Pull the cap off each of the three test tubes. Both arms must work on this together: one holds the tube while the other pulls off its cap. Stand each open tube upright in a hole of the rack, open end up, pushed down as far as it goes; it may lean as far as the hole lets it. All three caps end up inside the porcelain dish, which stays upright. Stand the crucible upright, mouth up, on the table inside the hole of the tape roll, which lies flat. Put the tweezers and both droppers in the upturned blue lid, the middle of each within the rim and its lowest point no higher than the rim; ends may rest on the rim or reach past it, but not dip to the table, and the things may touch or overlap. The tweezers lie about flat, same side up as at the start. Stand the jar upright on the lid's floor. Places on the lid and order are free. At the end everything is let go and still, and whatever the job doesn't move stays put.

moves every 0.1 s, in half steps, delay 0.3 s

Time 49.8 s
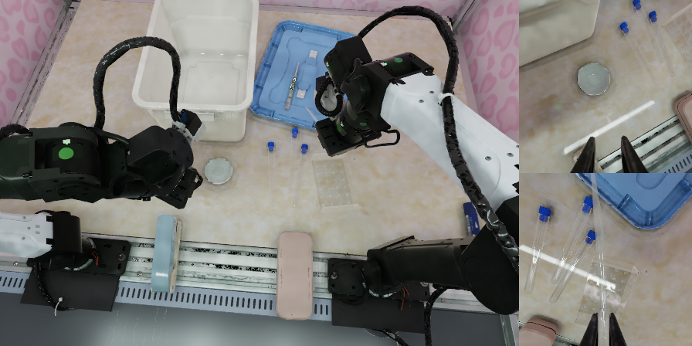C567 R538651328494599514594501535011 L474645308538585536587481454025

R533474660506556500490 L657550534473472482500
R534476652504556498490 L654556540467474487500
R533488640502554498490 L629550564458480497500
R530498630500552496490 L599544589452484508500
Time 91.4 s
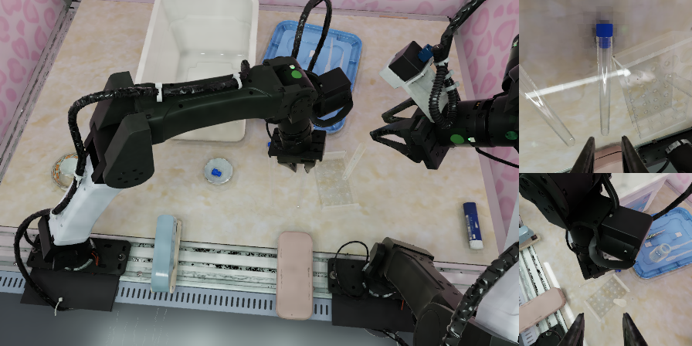C567 R546611312442571539558502582036 L523663321523596487595475480026

L504520498
L508536495
L510534497
L518532499
L522530498504502496500
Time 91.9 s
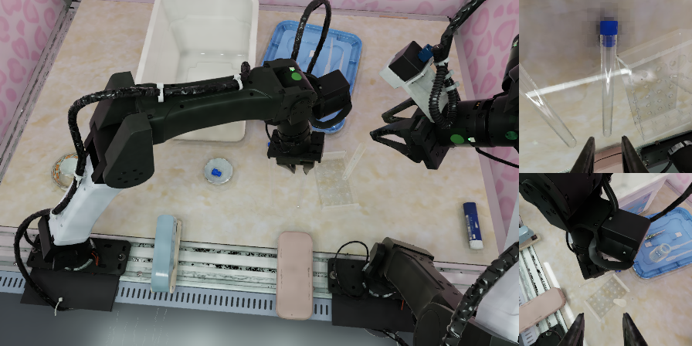C567 R546611312442571539558502582036 L523665321522597486595476481026

L518534497
L516530499
L514526497
L516520497
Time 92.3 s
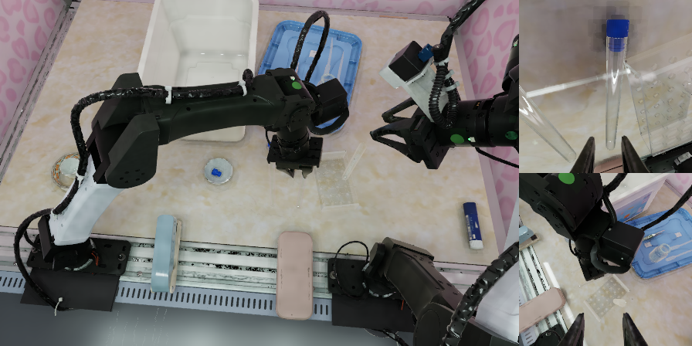C567 R546611312442571540558502582036 L523670321522597486595476481026

L514520495
L514522495
L513524493
L513520493
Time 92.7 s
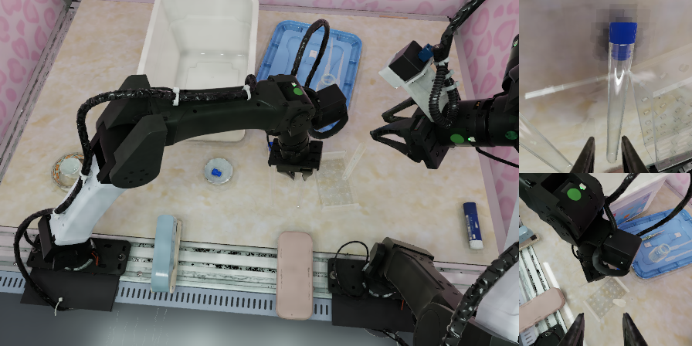C567 R546611312442571540558502582036 L524673321522597486595476481026

L511514493
L510510493
L510506493
L510506493
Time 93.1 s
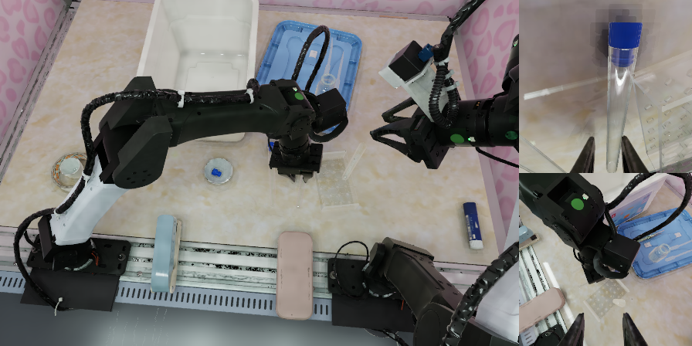C567 R546611312442571540558502582036 L524676321522597486595476481026

L510504495
L508504495
L508504497
L504502500
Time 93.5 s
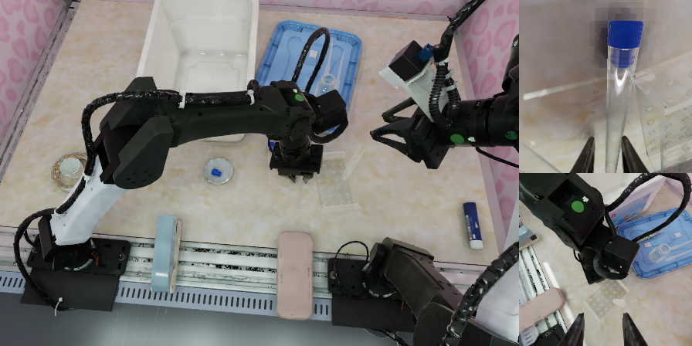C567 R546611312442571540558502582036 L525676321522597486595475481026

hold
hold
hold
hold
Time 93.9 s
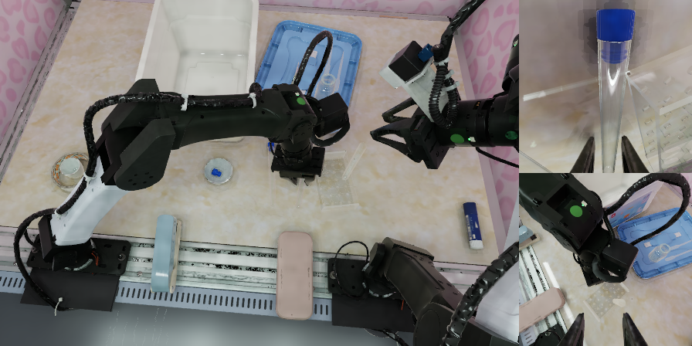C567 R546611312442571540558502582036 L525677320522596486595475480026

hold
L502498502502500498475
L502498502500500498475
L500498500500500500488
L498498498498500500488
L498498498498500500488
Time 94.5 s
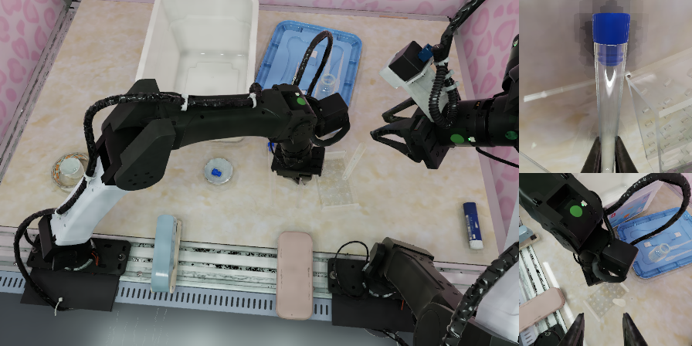C567 R546611312442571540558502581036 L526677321523597487595475480013

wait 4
L490480499
L482462499
L472434500
L462408499
L460384505509506489490
L463372511519510480490
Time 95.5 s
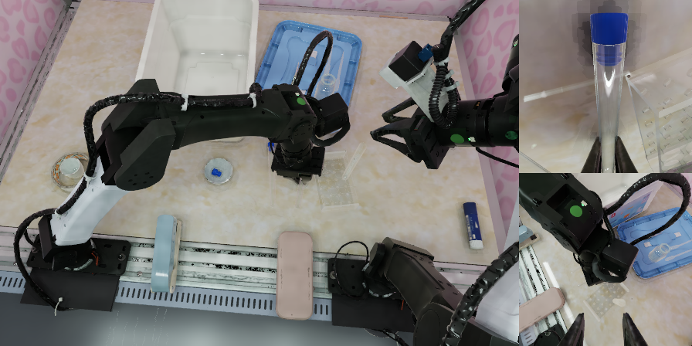C567 R546611312442571540558502581036 L525677320522597487595476480013

L475394510530516472490
L493422513540520467490
L509448517547522462490
L526456526551522458490
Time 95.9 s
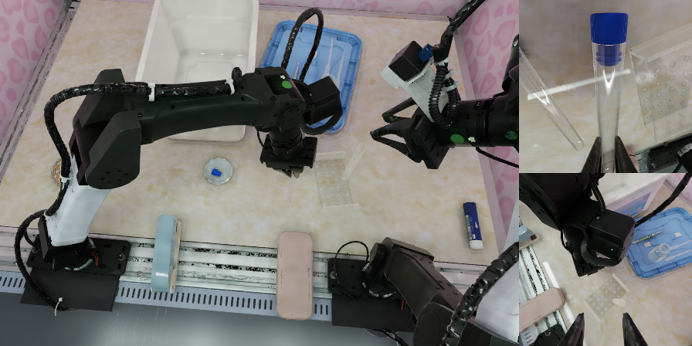C567 R546611312442571540558502581036 L519664320524596489594474478013

L538452525555524454490
L546440526556524447490
L550430528558524445490
L553424530560524443490
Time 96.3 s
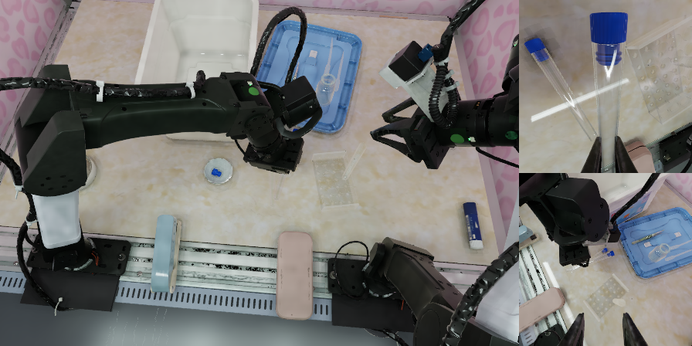C567 R546611312442571540558502581036 L514661320534594501588468466013

L556418530560524443490
L556416528560524443490
L560410525562524443490
L562402523562524443490
